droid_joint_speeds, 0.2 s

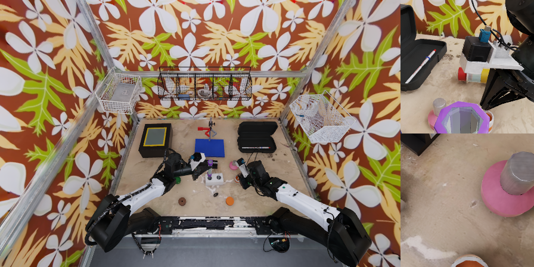R joints 33 59 26 -16 1 0, 237 -153 71, 54 35 -76, 54 -84 0, 4. L joints -33 68 29 28 42 8, 230 24 207, 25 -96 -16, -97 -25 -1, 19. Camera -125 60 896, 63 1 -78, 0 -100 -1

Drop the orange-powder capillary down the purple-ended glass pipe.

[0.00, 0.00, 0.00, 0.00, 0.00, 0.00, 0.98, 0.00, 0.22, -0.19, 0.42, -0.01, 0.00, 0.94]
